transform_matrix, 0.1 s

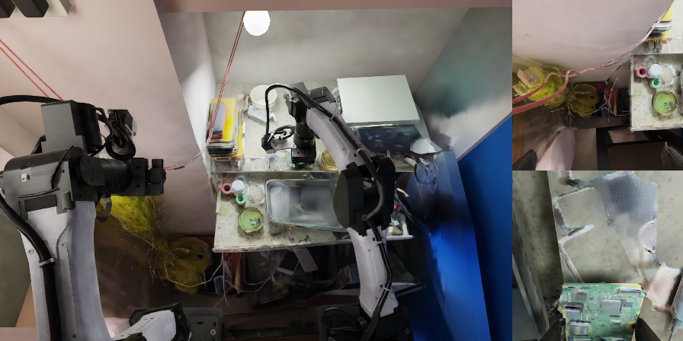R 453 -95 32, 1 0 -100, 100 -3 1, 52. L 272 265 273, 47 -3 -88, -2 -100 2, 92. Camera 6 26 784, 48 1 -88, -1 -100 -2
right matrix: 0.035 0.999 0.008 0.453 0.999 -0.035 0.000 -0.095 0.000 0.008 -1.000 0.032; gripper: 0.052
left matrix: 0.884 -0.022 0.467 0.272 -0.009 -1.000 -0.029 0.265 0.468 0.022 -0.884 0.273; gripper: 0.092

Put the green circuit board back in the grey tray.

right matrix: 0.006 0.992 0.125 0.412 0.998 -0.013 0.054 -0.070 0.056 0.124 -0.991 0.078; gripper: 0.041
left matrix: 0.883 -0.022 0.468 0.272 -0.010 -1.000 -0.029 0.265 0.469 0.021 -0.883 0.273
